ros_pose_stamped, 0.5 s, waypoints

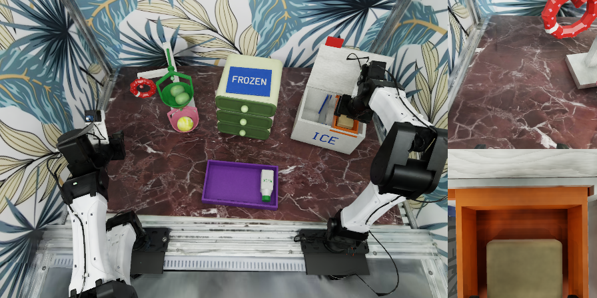R 406 -399 124, 39 -13 -91, -33 -95 0, 56. L 266 363 210, 87 8 -48, 8 -100 -2, 45. Camera -127 11 844, 48 3 -88, 1 -100 -2
right_pose: {position: {x: 0.4060, y: -0.3985, z: 0.1239}, orientation: {x: 0.965, y: -0.161, z: 0.206, w: 0.033}}
right_gripper: {position: 0.0563}
left_pose: {position: {x: 0.2659, y: 0.3635, z: 0.2100}, orientation: {x: -0.861, y: -0.032, z: -0.508, w: 0.028}}
left_gripper: {position: 0.0445}

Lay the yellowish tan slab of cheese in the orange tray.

right_pose: {position: {x: 0.3688, y: -0.3764, z: 0.1632}, orientation: {x: 0.962, y: -0.167, z: 0.215, w: 0.035}}
right_gripper: {position: 0.0557}
left_pose: {position: {x: 0.2659, y: 0.3634, z: 0.2101}, orientation: {x: -0.860, y: -0.031, z: -0.508, w: 0.028}}
left_gripper: {position: 0.0453}
